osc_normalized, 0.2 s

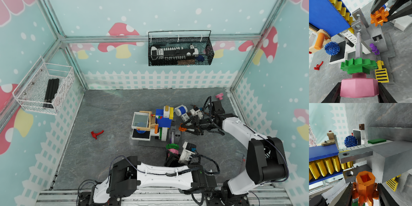R 305 -117 165, 9 89 -45, -9 -44 -89, 39. L 157 -44 173, 84 19 -50, -11 -85 -52, 57. Camera -121 48 892, 63 -1 -77, -1 -100 0

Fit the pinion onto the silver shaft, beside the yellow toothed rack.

[0.003, 0.026, 0.006, 0.010, -0.001, -0.001, 1.00, 0.000, 0.000, 0.000, 0.000, 0.000, 0.000, 0.64]
